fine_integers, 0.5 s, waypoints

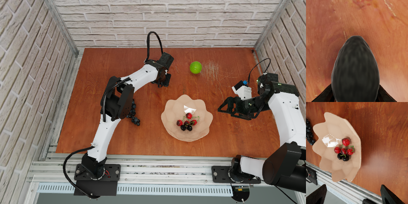R 228 -258 165, 19 52 -83, 0 -85 -53, 79. L 488 16 35, 43 -10 -90, -28 -96 -3, 48. Camera -131 34 862, 50 3 -86, 2 -100 -2
22781,-25826,16458,-25722,757,-2453,7896,48850,1647,3507,29925,-4369,7081,4781

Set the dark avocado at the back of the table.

22782,-25814,16437,-25726,744,-2449,7952,49845,843,2864,29550,-4371,7464,7210
